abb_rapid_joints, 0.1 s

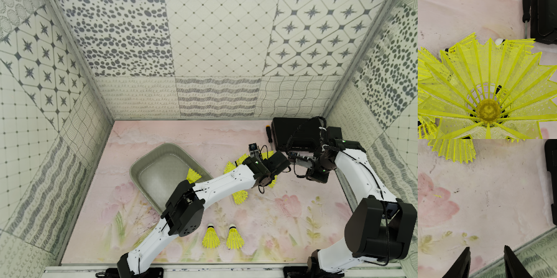R joints -9 90 74 -60 -3 -73, 329 -350 131, 23 0 -97, 88 -44 21, 38. L joints -60 138 128 -52 -28 -62, 358 -150 106, 60 -13 -79, 9 -97 23, 25. Camera -104 49 878, 64 0 -77, -1 -100 0
T_ROB_R: MoveAbsJ [-9.0,89.6,74.4,-60.5,-2.6,-72.8], vmax, fine, tool0;
T_ROB_R: g_MoveTo 37.8;
T_ROB_L: MoveAbsJ [-60.0,138.0,128.4,-51.9,-28.1,-61.9], vmax, fine, tool0;
T_ROB_L: g_MoveTo 24.7;

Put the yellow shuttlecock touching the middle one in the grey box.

T_ROB_R: g_MoveTo 37.0;
T_ROB_L: MoveAbsJ [-60.0,137.9,129.0,-52.1,-28.2,-61.8], vmax, fine, tool0;
T_ROB_L: g_MoveTo 14.1;
